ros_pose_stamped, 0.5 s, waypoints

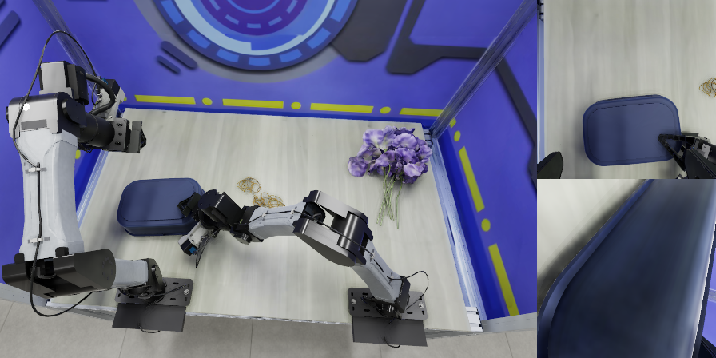R 214 240 48, 31 78 -54, 19 50 84, 91. L 279 351 311, 47 -2 -88, -2 -100 1, 91. Camera -130 -8 873, 50 3 -87, 5 -100 0
right_pose: {position: {x: 0.2143, y: 0.2398, z: 0.0484}, orientation: {x: 0.161, y: 0.862, z: 0.472, w: 0.092}}
right_gripper: {position: 0.0914}
left_pose: {position: {x: 0.2786, y: 0.3514, z: 0.3110}, orientation: {x: 0.970, y: -0.010, z: 0.242, w: 0.007}}
left_gripper: {position: 0.0910}

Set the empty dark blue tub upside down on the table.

right_pose: {position: {x: 0.2008, y: 0.2040, z: 0.0625}, orientation: {x: 0.164, y: 0.871, z: 0.455, w: 0.087}}
right_gripper: {position: 0.0922}
left_pose: {position: {x: 0.2785, y: 0.3512, z: 0.3110}, orientation: {x: 0.970, y: -0.010, z: 0.242, w: 0.007}}
left_gripper: {position: 0.0922}
